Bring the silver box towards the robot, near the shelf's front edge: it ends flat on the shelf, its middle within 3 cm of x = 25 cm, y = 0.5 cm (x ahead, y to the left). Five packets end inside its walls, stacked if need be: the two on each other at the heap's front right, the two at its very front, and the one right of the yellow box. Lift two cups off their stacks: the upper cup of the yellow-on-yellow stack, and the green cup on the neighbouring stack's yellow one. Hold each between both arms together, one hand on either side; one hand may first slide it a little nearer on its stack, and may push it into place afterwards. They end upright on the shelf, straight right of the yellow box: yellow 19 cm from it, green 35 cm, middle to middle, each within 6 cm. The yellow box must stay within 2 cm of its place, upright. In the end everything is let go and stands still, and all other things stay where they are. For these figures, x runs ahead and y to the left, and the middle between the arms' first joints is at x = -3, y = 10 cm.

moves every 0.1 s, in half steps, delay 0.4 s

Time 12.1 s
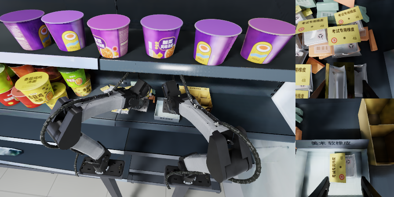C545 R534653387509578562599500486052 L492655395514577562598500478054

R599468475526450497506 L614508500504482506490
R585460487526454497500 L600500503506484504490
R548470501516466499500 L561488509506486502490
R530472506510480499500 L531486512506490504490
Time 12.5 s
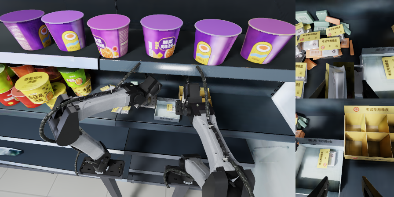C545 R549644380503570571600502495056 L504647392513574566598500481054

R504478508508486496500 L503490514504492504490
R498480504510492493500 L495492512504496502490
R498480504508494494500 L493494512
R498482504508496494500 L495496512
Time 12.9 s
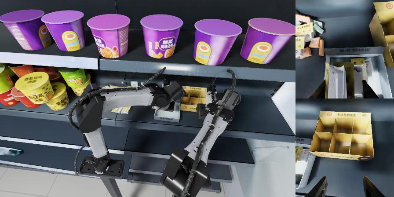C545 R569643376499566575600503500060 L523649390512574566598500482054

R500486506506496496500 L495496512
R500486506506496496500 L495496510
R502488506506498496500 L493496510
R502488506506498496500 L493496510504498504490
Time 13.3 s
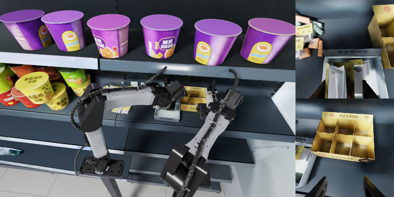C545 R569642377497565576600502503060 L523648390512574566599499483054

R502486504506498496500 L493496510504498504490
R502488504506498498500 L493496510502498504490
R502488506506498498500 L493496510502496504490
R502488506506498498500 L493496510502496504490
R502488506506496498500 L493496510502498504490
R502488506506498498500 L493496510502498504490
R500488506506496498500 L493496510502498504490
R500488506504496498500 L493496510502498504490
R502488506506496498500 L493496510502498504490
R500488506506496498500 L494496508
R500488506506496496500 L496496506
R500488506506496496500 L498496504
R502488506506498496500 L498496504
R502488506504498496500 L498496504
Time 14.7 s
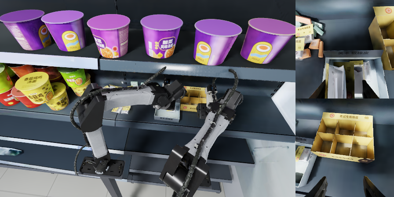C545 R568642377497565576600502503060 L523648391512574566599499484054

R504488504506498496500 L498496504
R504488504506498496500 L498496504
R504488504506498496500 L498498504
R502488506504498498500
R502488506504496498500
R500490506504496498500
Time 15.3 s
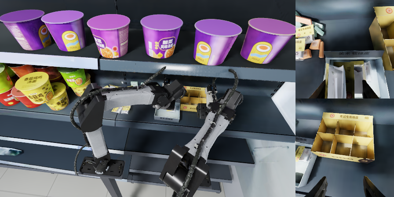C545 R568642377497564576600501503060 L523648391512574567599499483054

R500488506504498498500
R500488506506498498500
R502488504506498498500
R504488504 L502542500488498501490
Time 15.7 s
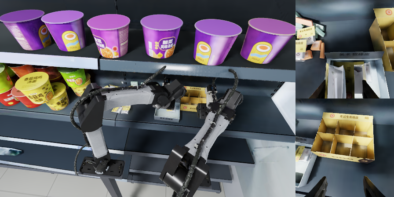C545 R568642377496565576600501503060 L523647391511573567599500484054

R500488504 L506580500476496501490
R500490504 L506594500472498500490
R500490504 L510590495472500496490
R500490504 L510566491478500493490
R500490504 L510552491482500493460
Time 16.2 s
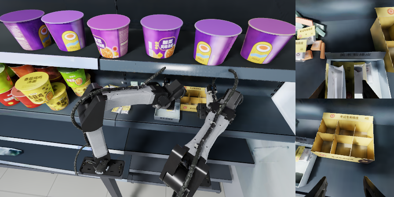C545 R568642377496564577600501504060 L522649392510574566599501484054

R500490504 L503562480478502501514
R502490504 L503560476478502503519
R502492504 L496546472484500507540
R502494504 L486512469494498506527
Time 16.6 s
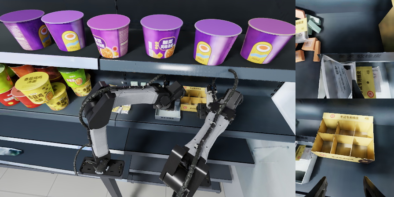C545 R568641377496564577600501504060 L523656395508577563599500487022

R500494502 L476492455501498510514
R500496502 L465476446505498512500
R474504499496494498500 L456448436512498507500
R450512499492490498500 L451424439522496501500
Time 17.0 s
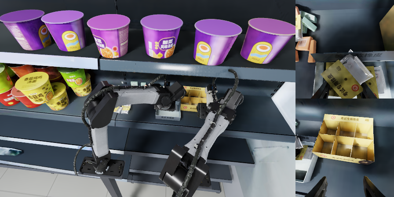C545 R568641377496563577600501504060 L524658396508578562599499487056

R406512507492476494500 L419428452524488499500
R381516512492468494500 L390446464524482499500
R363520521490462497500 L338470473522474505500
R363518529490464497500 L306482476522470507500
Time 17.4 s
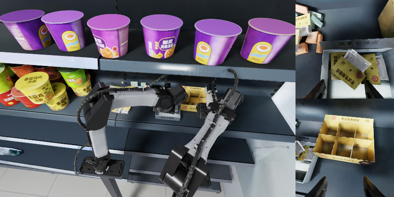C545 R567640377495563578600500507060 L522653389506576565599504486064

R362504534494464494500 L294482475523472509500
R358496538498464494500 L298480471523478511500
R354486536502462496500 L324484473520486505500
R350482536504460496500 L345490478518492501500
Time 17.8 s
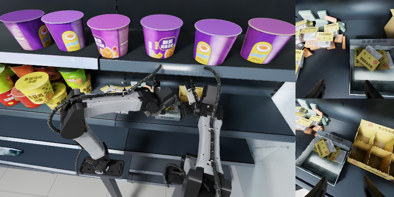C545 R543640380476563573594496534060 L505644383502567575600504493064

R343488527504452498500 L359490488522500503500
R335490521504444498500 L371490493524508507500
R335494515502442498500 L382476502533514514500
R332496511500440500500 L396462512541522520500
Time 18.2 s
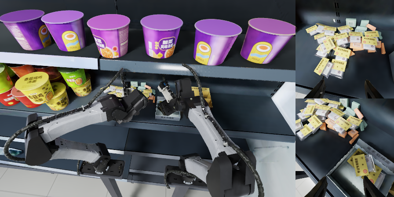C545 R516643383457569558579497561060 L473638380492556583600502508064

R344504510498446498500 L415466515537520518500
R356514512496450496500 L431472518531520514500
R391534522497472488500 L467488520520522507500
R422552530499492480500 L487498521512518501500
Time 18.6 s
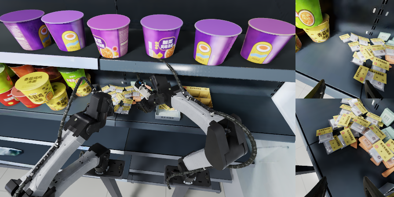C545 R489644385443572540556498583060 L442635377477542588597500525064

R459548522499502482500 L521500527508524498500
R481534517501506486500 L521500521504518496500
R502518506498506492500 L519498515506514496500
R512512495494506494500 L517496513506512498500
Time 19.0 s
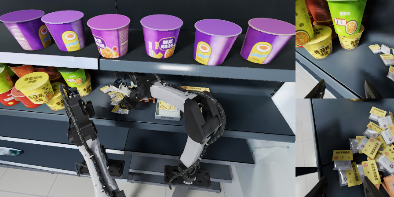C545 R467647388437574524535499594060 L420634375460533585591502542064

R510510493494504496500 L517494513506512498500
R510510493494504496500 L517494513506512498500
R508510494494504496500 L517494511506512498500
R508510492494504496500 L517492511508512500500
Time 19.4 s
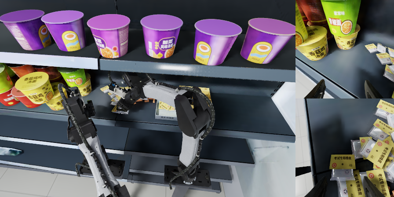C545 R464652390441577524535498594060 L421634376464534587592501538064

R506510492494504496500 L517492511508512500500
R508510494494504496500 L517492511508510500500
R508510494494504496500 L517492511508510500500
R508510494494504496500 L515492511508510500500
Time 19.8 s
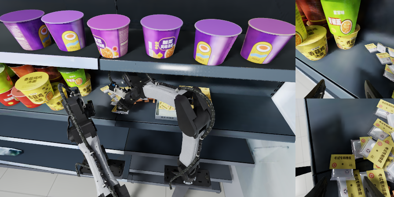C545 R464652389441577523535498594060 L421634376464534587593501538064

R506510492494502496500 L515492509508510500500
R506510492494502496500 L513492509508510500500
R506510492494502496500 L515492509508510500500
R506510492496502496500 L515492509508510500500
R506510492496502496500 L515492509508510500500
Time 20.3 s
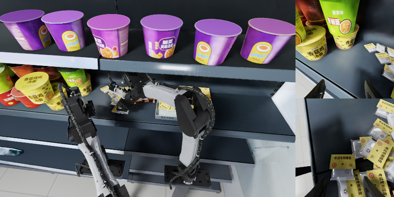C545 R464652389441578523535498594060 L422634376465534587593501537064

R506508494496502496500 L515492509508510500500
R508510496496504496500 L515492509508510500500
R508508496496504496500 L515492509508510500500
R506508496496504496500 L515492511508510500500
R506508496 L513492509506508500500
R506508496 L510494507506506500500
R506508498 L508496506504506500500
R506508498 L508498506504504500500
R506506498 L508498506504504500500
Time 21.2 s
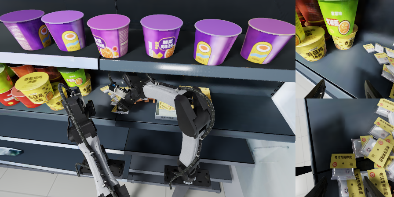C545 R464653389442578523535499594060 L422634377466533588593500536064

R506508498 L506498506
R506508498 L504498504
R506506498 L502498502
R506506498 L502498502
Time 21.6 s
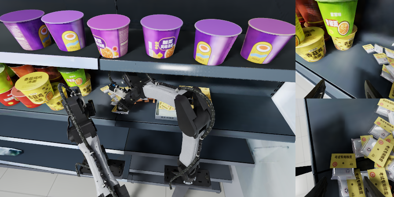C545 R464653389442578523535499594060 L423634377467533588594500535064

R484520507500502496500 L502498504
R465532514502502496500 L504498504
R455546518 L504498504
R455550520502504498500 L502498502
R469536518502506498500
R479526515504506498500 L502498504
R485516511504504498460 L504498504
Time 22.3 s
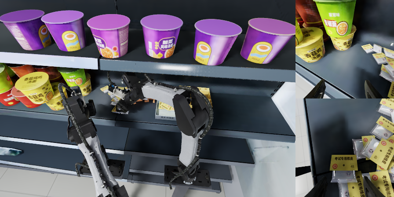C545 R462655389442579522535499594060 L423634377467533589594500534064

R488512509502504498460 L504498504
R492510508502504498460 L502498504
R494510506502504498460
R494510506502504498460 L502498502
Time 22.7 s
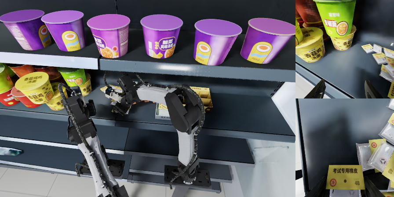C545 R458661390443580522535499594053 L423634377467533589594500534064

R494512506500504498460 L504498504
R508476494498500504490 L504498504
R519438481495498510490 L504498504
R541424478495504510490
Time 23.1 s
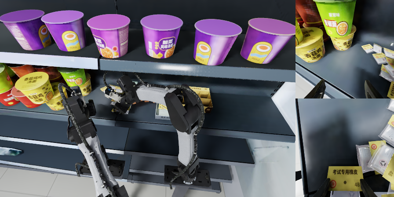C545 R457661391443579522535499594044 L423634377467533589594500534064

R557412481499510512490
R574422498507534510490
R589446507508552508490 L502498502
R614482504504572502490 L516514495490502495500
R633496507506588502490 L527532488475502491500
R650510498502594496490 L563542487462512492500
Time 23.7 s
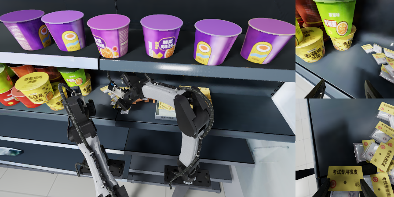C545 R463650389439575524537501593044 L423634377468533589594500534064

R658516489500594494490 L581544484454518496500
R658514489500592494490 L599544487450526499500
R659518485498592492490 L597546487450526501500
R657516483500592492490 L606546488450530499500
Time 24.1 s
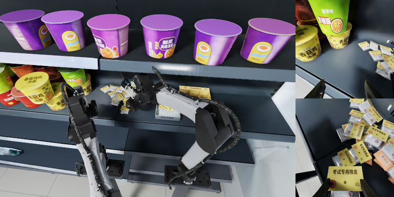C545 R480646385448574543564500577044 L428635378473537589596500529064

R657514479500592492490 L616544492450536495500
R655514478502588492490 L607534508461534490500
R653512476502586492490 L600524527471532488500
R633512479502576492490 L566540534479518491500
